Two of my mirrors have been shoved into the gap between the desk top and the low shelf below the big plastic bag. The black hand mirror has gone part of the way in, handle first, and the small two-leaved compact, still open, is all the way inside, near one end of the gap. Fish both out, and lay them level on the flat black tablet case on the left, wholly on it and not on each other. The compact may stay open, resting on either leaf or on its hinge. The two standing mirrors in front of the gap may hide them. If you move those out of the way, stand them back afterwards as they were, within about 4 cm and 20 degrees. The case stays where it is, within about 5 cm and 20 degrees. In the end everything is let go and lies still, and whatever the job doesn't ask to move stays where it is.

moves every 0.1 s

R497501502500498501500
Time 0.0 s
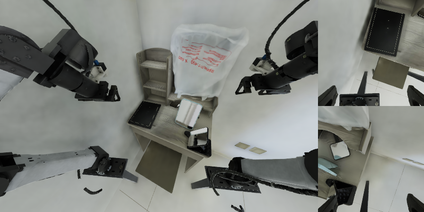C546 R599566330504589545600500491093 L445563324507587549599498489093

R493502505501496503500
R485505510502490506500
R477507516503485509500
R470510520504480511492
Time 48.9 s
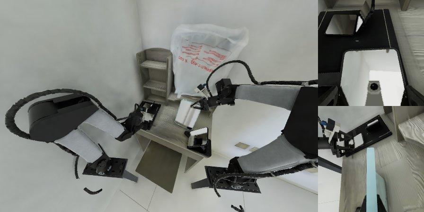C546 R548602347420554525550538578014 L474637349529557577593501464090

R502501501501501497540 L495511495495500503500
R502500501501501498533 L495511495495500504500
R502499501501501499505 L497507496497500503500
R502498500 L497507496497500503500
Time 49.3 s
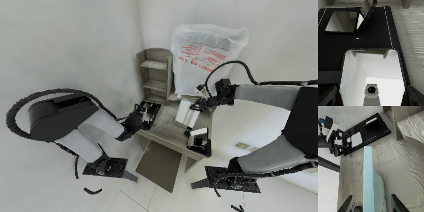C546 R548603347421556526551537578051 L474637349529559576593501464092

R501497500 L497507496497500503500
R501497500 L497507496497500503500
R501496500 L497507496497500503500
R505493499 L497503495497500503500
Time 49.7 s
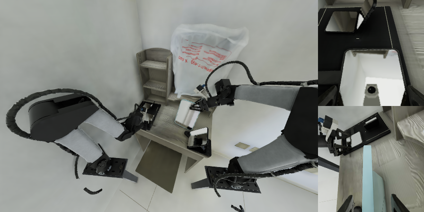C546 R548603347421556526551536578051 L474637349529559576593501464092

R509491498 L497498494497501503500
R517485495 L496487492497501503500
R525478492 L497475491498501503500
R531470491502501501507 L499461493
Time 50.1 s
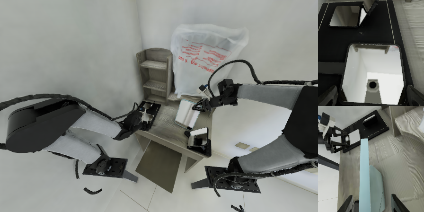C546 R553602346422557526553537577052 L471635346526563573593502465092

R530466489502501502507 L502452497
R520470487 L503458500503500499500
R520468485500502503523 L502456498
R522465484500505503523 L501453496
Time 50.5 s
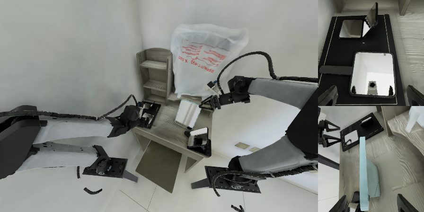C546 R561596344424558529555535576073 L471624345526564572593502465092

R522465486501507504526 L502450498
R518467487501506504514 L502454500504500499500
R508477490500503504508 L501473500
R503484494500501504500 L500485500
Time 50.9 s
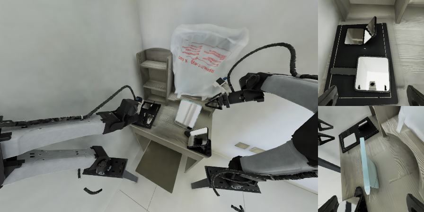C546 R567590341426558534560535572092 L470615344526565571593502464092

R500487496500500504500 L503485502504500499500
R500487497501500503500 L505481505506500497500
R500487498501501503500 L507479507507500496500
R500487499502501503500 L508477508508500496500
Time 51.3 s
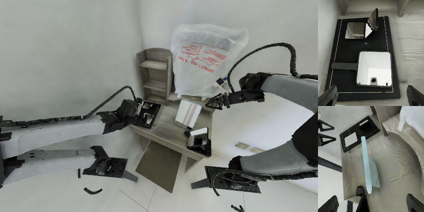C546 R567590341425558533560536572092 L469617343524568570593504464092

R500487499502501503500 L508477508508500495500
R500487499502501503500 L508477508508500495500
R501488500502501503500 L508476509508500495500
R501488500501501503500 L508476509508500495500
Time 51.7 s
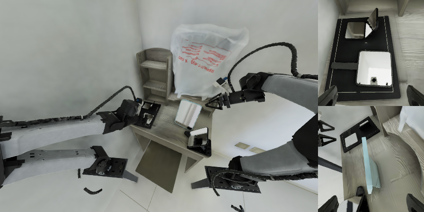C546 R566589341425557533560536572092 L469617343524568570593504464092

R501489500501501503500 L508476509508500495500
R501490500 L508476509509500495500
R501491500 L509476509509500495500
R501491500 L508478508508500495500
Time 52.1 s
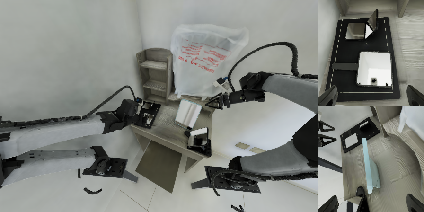C546 R566589341425557534560536572092 L469616343524567570593504464092

R501491500 L508479508508501495500
R500492499 L508479508508500495500
R500495499 L508479508508500495500
R499497499 L508480508507500496500
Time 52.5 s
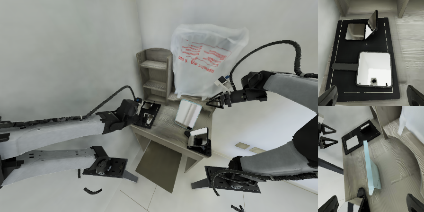C546 R567587341424555534559536572092 L469616343524567570593504464092

L508480508507500496500
L508480508507500496500
L507482507507500496500
L507482507507500496500
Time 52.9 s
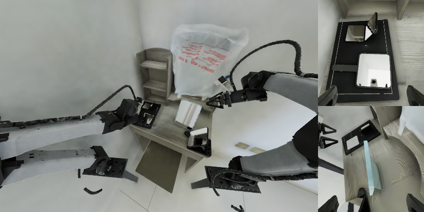C546 R567587341424555534559536572092 L470615343524566571593504464092

L506484507506500496500
L505484506506500496500
L505485506506500496500
L505485506506500496500
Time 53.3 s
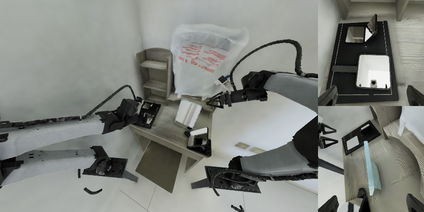C546 R567587341424555535559536572092 L470614343525565572593504464092

L505486506505500497500
L505487505505500497500
L505487505505500497500
L504487505505500497500
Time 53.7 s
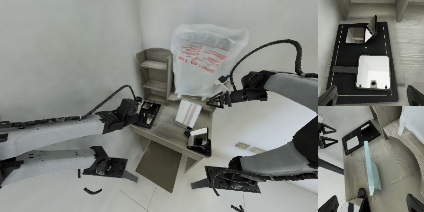C546 R567587341424555535559536572092 L470614344525565572593503465092

L504487505505501497500
L505487505505501497500
L505488505505500497500
L505488505505500497500
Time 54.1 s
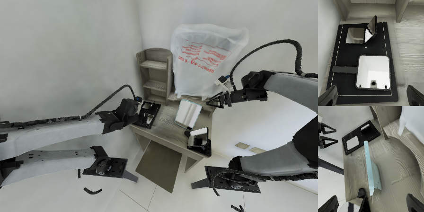C546 R567587341424555535559536572092 L470614344525565572593503465092

L504488505505500497500
L504488505504501497500
L504488505504501497500
L505488505504501497500
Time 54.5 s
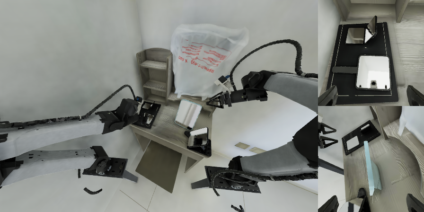C546 R567587341424555535559536572092 L470614344525565572593503465092

L505488504504501497500
L505488504504501497500
L505488505504501497500
done
